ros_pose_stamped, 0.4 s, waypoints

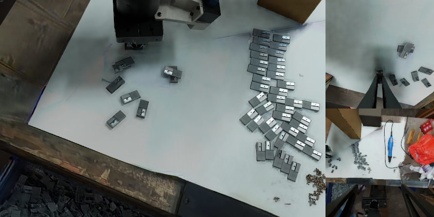R 274 -354 312, 46 -1 -89, -1 -100 1, 93. L 394 55 29, 3 -8 -100, -93 -37 0, 11. Camera 1 -1 699, 41 -2 -91, 29 -95 15
right_pose: {position: {x: 0.2744, y: -0.3544, z: 0.3125}, orientation: {x: 0.971, y: -0.004, z: 0.237, w: 0.004}}
right_gripper: {position: 0.0932}
left_pose: {position: {x: 0.3942, y: 0.0547, z: 0.0288}, orientation: {x: 0.827, y: -0.561, z: 0.032, w: 0.024}}
left_gripper: {position: 0.0114}

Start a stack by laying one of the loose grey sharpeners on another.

right_pose: {position: {x: 0.2744, y: -0.3544, z: 0.3125}, orientation: {x: 0.971, y: -0.004, z: 0.238, w: 0.004}}
left_pose: {position: {x: 0.3924, y: 0.0569, z: 0.0213}, orientation: {x: 0.826, y: -0.562, z: 0.030, w: 0.024}}
left_gripper: {position: 0.0000}
